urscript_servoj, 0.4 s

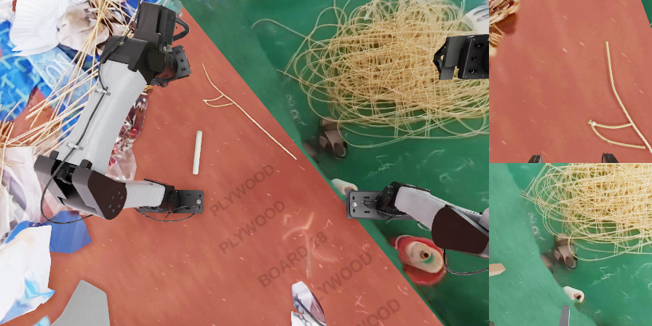R joints -13 76 98 -84 -7 -12, 272 -352 318, 49 1 -87, 1 -100 0, 92. L joints -15 87 78 -60 -12 -29, 339 257 183, 38 12 -92, 28 -96 0, 35. Camera -5 -6 844, 15 11 -98, 2 -99 -11
servoj([-0.2268, 1.3219, 1.7152, -1.4605, -0.1247, -0.2105]) # right
rq_move(0) # right
servoj([-0.2602, 1.5231, 1.3550, -1.0516, -0.2106, -0.5067]) # left
rq_move(158) # left

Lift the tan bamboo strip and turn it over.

servoj([-0.3565, 1.6883, 1.3717, -0.9758, -0.2953, -0.7891]) # left
rq_move(162) # left
